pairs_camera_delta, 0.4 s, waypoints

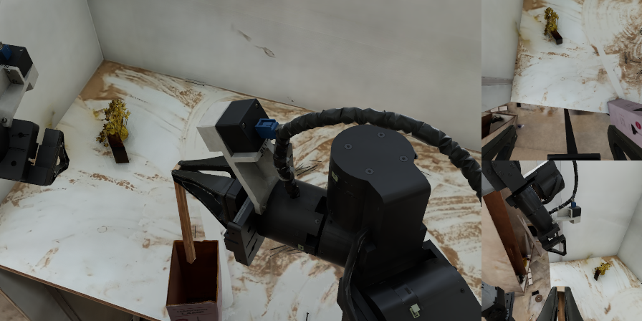R -51 13 486, -88 -29 38, 46 -72 52, 9. L -266 -5 634, 10 15 98, 98 16 -12, 93. Camera 823, 0 -58 -81

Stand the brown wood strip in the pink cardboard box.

R: position x=+1 y=+73 z=+97 rotation rx=+3.6 ry=-0.9 rz=+0.6 grip=-9 | L: position x=+0 y=+0 z=+0
